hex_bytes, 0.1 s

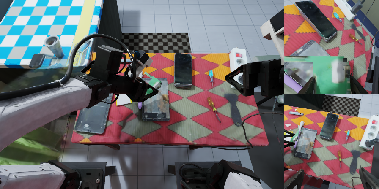R 249 295 189, -18 81 56, 97 7 22, 90. L 26 462 240, 80 57 20, 51 -47 -72, 57. Camera 552, 0 91 42, 100 0 0

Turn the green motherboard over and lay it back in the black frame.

7FC82D7ED7DA7A780801A7E080C81B80E78B8C68F5
